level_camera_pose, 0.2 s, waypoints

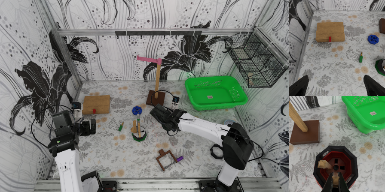R 155 764 488, 27 65 71, 93 1 -36, 10. L -292 678 387, 0 67 74, 100 0 0, 91. Camera 919, 0 78 63, 100 0 0
R539691372527565571593501464010 L427670347500567574600500500091

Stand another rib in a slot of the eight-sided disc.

R537690373519564574597501475000 L427670347500567574600500501091
